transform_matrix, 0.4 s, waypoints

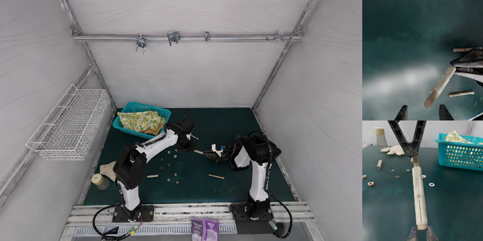R 304 -89 58, 15 98 -10, 99 -15 7, 10. L 298 1 122, 12 -37 -92, -12 -93 36, 33. Camera -126 68 882, 65 -2 -76, -2 -100 1
right matrix: -0.052 0.987 0.151 0.304 0.105 -0.145 0.984 -0.089 0.993 0.067 -0.096 0.058; gripper: 0.010
left matrix: 0.986 -0.117 0.121 0.298 -0.065 -0.927 -0.370 0.001 0.155 0.356 -0.921 0.122; gripper: 0.033

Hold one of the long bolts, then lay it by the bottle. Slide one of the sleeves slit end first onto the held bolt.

right matrix: -0.053 0.987 0.152 0.304 0.103 -0.146 0.984 -0.089 0.993 0.068 -0.094 0.058; gripper: 0.000
left matrix: 0.986 -0.121 0.119 0.299 -0.068 -0.924 -0.377 -0.008 0.155 0.364 -0.919 0.114; gripper: 0.034
